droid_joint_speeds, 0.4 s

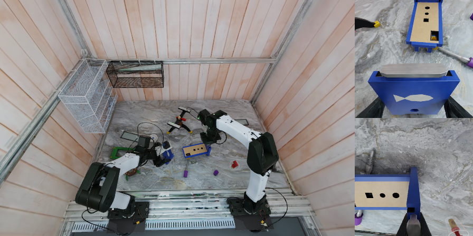R joints 30 109 91 -71 1 18, 316 -131 98, 1 -1 -100, 20 -98 1, 12. L joints -16 82 32 -2 38 42, 272 117 59, 29 -73 -63, -94 -34 -4, 78. Camera -117 59 880, 63 -1 -78, -2 -100 0

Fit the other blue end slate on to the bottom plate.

[0.00, 0.00, 0.00, 0.00, 0.00, 0.00, 1.00, -0.04, 0.49, -0.19, 1.22, 0.46, -0.49, 0.31]
